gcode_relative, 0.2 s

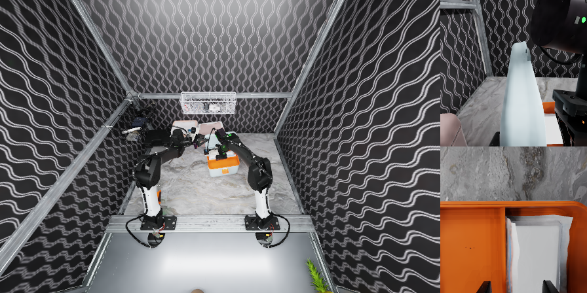R 382 -34 148, 14 36 -92, 96 16 21, 40. L 457 34 251, 18 -98 0, -98 -18 -8, 24. Camera -119 -57 879, 63 0 -78, 0 -100 0

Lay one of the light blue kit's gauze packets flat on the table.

T1 G91 G1 X0.1 Y-0.4 Z-0.3 A-0.1 B0.0 C0.1 S35.2
T2 G91 G1 X0.0 Y0.0 Z0.0 A0.0 B0.0 C0.0 S20.8
